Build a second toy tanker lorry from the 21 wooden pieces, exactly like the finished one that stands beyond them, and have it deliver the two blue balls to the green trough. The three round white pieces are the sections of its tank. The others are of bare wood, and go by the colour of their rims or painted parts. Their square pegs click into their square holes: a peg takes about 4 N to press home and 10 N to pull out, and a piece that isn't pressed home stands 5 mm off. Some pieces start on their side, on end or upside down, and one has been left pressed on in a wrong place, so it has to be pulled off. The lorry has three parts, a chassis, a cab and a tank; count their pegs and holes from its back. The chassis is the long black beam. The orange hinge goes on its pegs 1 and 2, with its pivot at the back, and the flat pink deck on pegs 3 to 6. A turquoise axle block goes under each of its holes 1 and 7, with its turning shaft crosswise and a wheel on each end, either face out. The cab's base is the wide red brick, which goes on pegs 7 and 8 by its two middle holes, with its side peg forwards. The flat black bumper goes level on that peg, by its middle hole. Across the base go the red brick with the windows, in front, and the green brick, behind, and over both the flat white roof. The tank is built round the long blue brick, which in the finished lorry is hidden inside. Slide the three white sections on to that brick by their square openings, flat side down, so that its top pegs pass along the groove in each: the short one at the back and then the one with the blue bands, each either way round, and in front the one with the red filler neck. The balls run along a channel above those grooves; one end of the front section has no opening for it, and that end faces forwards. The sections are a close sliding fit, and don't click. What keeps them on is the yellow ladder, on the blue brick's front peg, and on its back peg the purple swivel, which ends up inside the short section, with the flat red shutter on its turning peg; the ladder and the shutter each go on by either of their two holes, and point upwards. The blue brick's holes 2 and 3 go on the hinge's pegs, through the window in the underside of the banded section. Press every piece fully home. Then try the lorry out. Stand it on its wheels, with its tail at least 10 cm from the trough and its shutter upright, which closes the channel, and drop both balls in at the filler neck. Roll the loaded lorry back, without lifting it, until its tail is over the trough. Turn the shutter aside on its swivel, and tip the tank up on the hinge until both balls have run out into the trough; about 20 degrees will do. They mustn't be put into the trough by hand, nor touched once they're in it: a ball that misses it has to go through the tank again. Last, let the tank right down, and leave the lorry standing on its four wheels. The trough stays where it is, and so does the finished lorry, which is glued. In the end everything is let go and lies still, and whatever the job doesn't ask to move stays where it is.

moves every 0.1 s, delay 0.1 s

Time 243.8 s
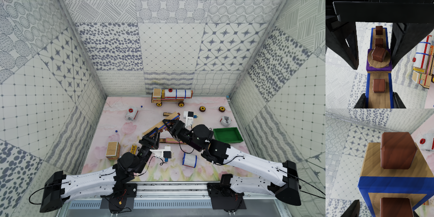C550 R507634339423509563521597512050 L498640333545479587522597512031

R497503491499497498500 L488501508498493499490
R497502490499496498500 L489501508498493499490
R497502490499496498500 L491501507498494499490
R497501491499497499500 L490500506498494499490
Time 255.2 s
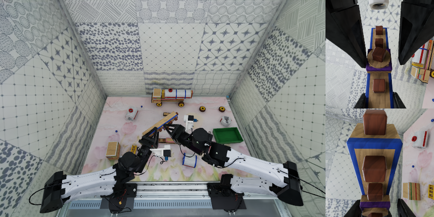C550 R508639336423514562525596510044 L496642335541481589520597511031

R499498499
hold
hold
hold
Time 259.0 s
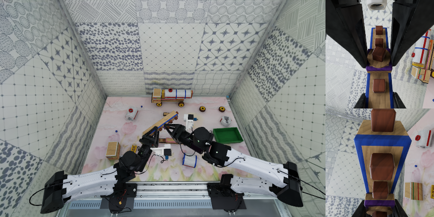C550 R508638337421510561522597512030 L497642336541481589519597511031

R493498479498493499490 L454502522494472496490
R496498481497494498490 L462501519495479496490
R498499483497495498490 L468501516496483497490
R500499484497496498490 L473500514497487497490
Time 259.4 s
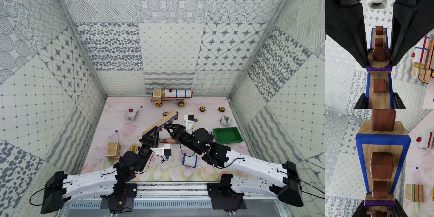C550 R508638336422510562522597513030 L497642336542481589519597511031

R499500484498496498490 L473500514497486497490
R500501486498497498490 L476501514497488498490
R500502488498497498490 L478502513497489498490
R501502489498498498490 L481502512498491499490
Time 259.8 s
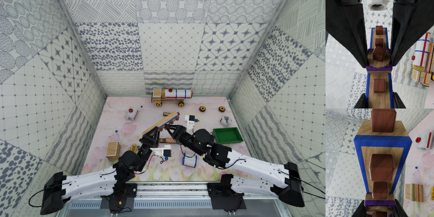C550 R509638336423510563523597512030 L497641335545481587520597512031

R501503490498498498490 L483502510498492499490
R502504490498498498490 L485502509498493499490
R502504492498499498490 L488503508498495499490
R502505492498499498490 L488503508498495499490
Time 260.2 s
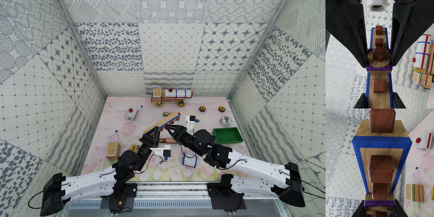C550 R509637335423510563522597512030 L498641335547480586520597512031

R501505493498499498490 L488503508497494499490
R501506493498498498490 L487504508497493499490
R500506493498498498490 L487504509497493499490
R500506493498498497490 L486504509497493499490
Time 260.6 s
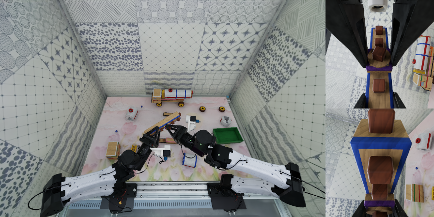C550 R510637335424509564522597512030 L498640335548479585520597512031

R500505494498498497490 L486504509497492499490
R499505495498498497490 L486503509497492499490
R499504495499498498490 L486503509498491499490
R499503495500498498490 L486502509498491499490
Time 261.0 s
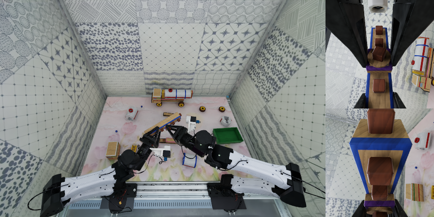C550 R510638335424510564522597510030 L499641335550480585520597511031

R499502495500498498490 L486502509498491499490
R499503495500498498490 L485502509498491499490
R499503495500498498490 L485502509498491499490
R499503496500498498490 L485502509498491499490
R499503496500498498490 L485502509498491499490
R499503496500498498490 L485502509498491499490
R499503496500498497490 L485502509498491499490
R499503496500498497490 L485502509498491499490
R493503497500495498490 L477503511496483498490
R488501497500493498490 L469503513495475497490
R487501494499491498490 L462504517494471496490
R487500492500491498490 L456503523494468496490
